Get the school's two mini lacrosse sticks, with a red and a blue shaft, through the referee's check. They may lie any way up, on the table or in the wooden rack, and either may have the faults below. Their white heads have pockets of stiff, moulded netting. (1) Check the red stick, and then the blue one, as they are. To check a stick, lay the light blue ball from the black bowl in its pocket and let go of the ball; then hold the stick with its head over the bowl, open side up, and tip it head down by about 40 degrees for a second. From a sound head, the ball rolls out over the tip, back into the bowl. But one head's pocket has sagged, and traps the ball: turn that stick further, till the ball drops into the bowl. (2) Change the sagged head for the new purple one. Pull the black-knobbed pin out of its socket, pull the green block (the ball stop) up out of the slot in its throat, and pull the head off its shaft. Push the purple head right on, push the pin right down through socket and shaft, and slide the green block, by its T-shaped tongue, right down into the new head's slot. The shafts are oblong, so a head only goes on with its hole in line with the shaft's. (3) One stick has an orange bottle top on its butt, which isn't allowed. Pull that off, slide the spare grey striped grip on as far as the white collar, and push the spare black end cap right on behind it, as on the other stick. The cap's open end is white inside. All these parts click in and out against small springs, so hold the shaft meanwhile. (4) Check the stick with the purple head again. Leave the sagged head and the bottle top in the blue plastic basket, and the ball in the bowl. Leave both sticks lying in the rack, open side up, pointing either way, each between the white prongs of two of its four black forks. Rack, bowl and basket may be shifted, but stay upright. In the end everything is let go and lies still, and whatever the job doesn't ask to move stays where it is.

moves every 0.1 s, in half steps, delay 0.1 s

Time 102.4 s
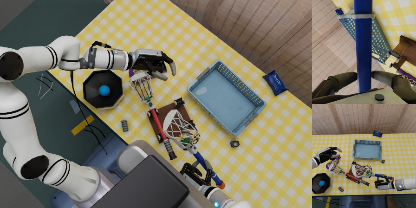C577 R543729250541541581428569502021e546628213 L511686315570492429563553556032e421614298

R502496496495512507490 L509530461494510508500
R502498493492518512490 L511538451488512510500
R502496493492518512490 L512546437485516513500
R500496497495512507490 L508530459492512509500
R500496497495512510490 L508528459494512508500
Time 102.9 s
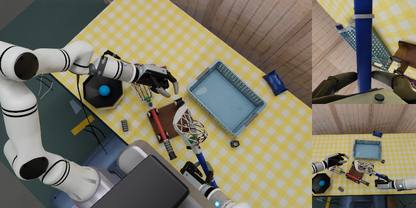C577 R543728249548549573423563508021e545627213 L514696304563491423563564544033e427617299

R502496493493516514490 L511536451489514509500
R504494492493518514490 L514544436486516512500
R503496495495512507490 L509528458492510506500
R500496494495512507490 L509528458492510506500
R502496493492516512490 L512536453489512509500
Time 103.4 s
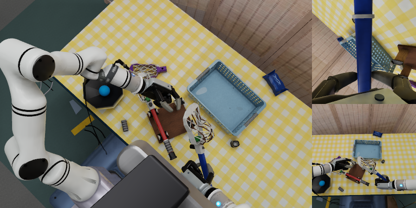C577 R544728247552558563419556515021e545625212 L516704293557488418561572532033e435621301

R502496493493518514490 L515544437486516512500
R502496496496512508490e504494489 L511528457491512508500
R500498497498504504490e505494490 L511528457492512506500
L517534452491512508500
L518540438488514510500
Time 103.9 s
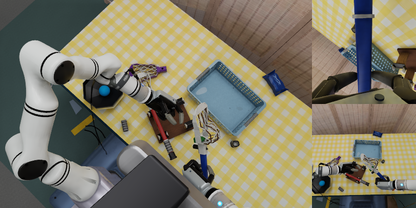C577 R544727246553565555416551521021e545624211 L520713281550485415558579520033e444626301

L511524457492510506500
L515522461494510505500
L521522463494508505500
L521522456494508505500
L516516466495506504500
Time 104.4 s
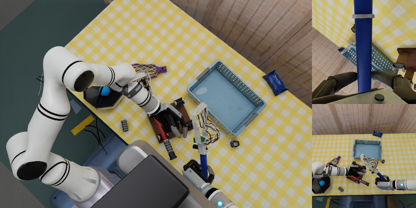C577 R544727246553565555416551521021e545624211 L524720271545482412553584510033e452632299

L510510481
L512504490
L517502489
L518502487
L515502490
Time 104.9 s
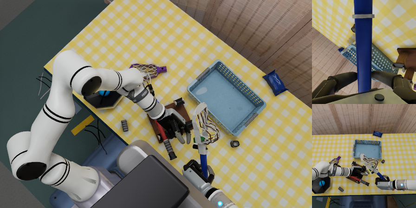C577 R544727246553565555416551520021e545624211 L527722266543481412552585507033e456634298

L515500493
L513500491
L515500490
L512500492
L507500496
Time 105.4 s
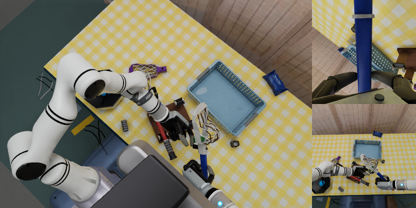C577 R544727246553565555416551520021e545624211 L531722264543481412552585507033e458635296

hold
hold
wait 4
L507498496492504496500
L513498494486508493500
L511502491486508493500
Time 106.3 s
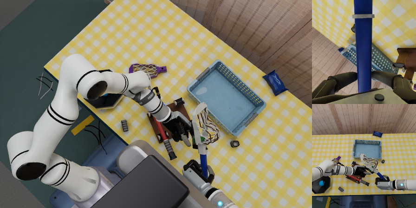C577 R544727246553565555416551520021e545624211 L533722264541478412554584504033e459637296

L506502495492504496500
L506498495
L507494496
L510492494
L508492494
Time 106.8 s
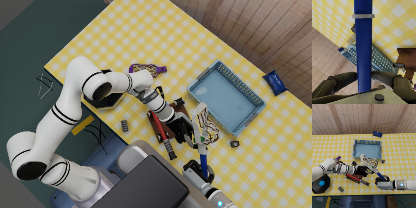C577 R544727246553565555416551520021e545624211 L535721263539472412556583499033e461642297

L502496496500502500465
L499498498500502500465
L499500498500502500489
L499500498500502500490
L499500498500502500490
